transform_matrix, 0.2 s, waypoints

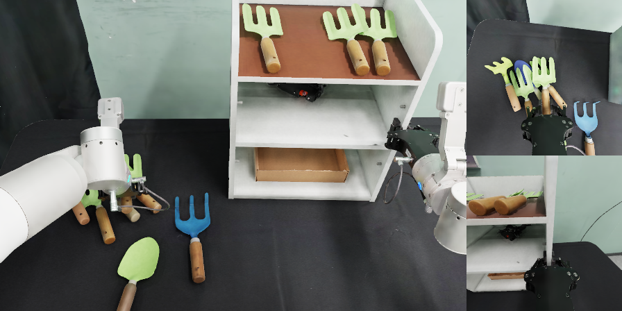R 553 -149 216, 98 -5 -21, -5 -100 0, 11. L 531 377 53, 46 8 -88, 16 -99 0, 21. Camera 0 197 719, 69 -5 -72, -4 -100 3
right matrix: 0.211 -0.047 0.976 0.553 -0.006 -0.999 -0.047 -0.149 0.977 0.004 -0.212 0.216; gripper: 0.011
left matrix: 0.871 0.164 0.463 0.531 0.145 -0.986 0.078 0.377 0.470 -0.001 -0.883 0.053; gripper: 0.021

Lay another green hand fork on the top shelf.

right matrix: 0.211 -0.047 0.976 0.553 -0.008 -0.999 -0.046 -0.149 0.978 0.002 -0.211 0.216; gripper: 0.000
left matrix: 0.867 0.164 0.471 0.533 0.146 -0.986 0.075 0.376 0.477 0.004 -0.879 0.099; gripper: 0.000
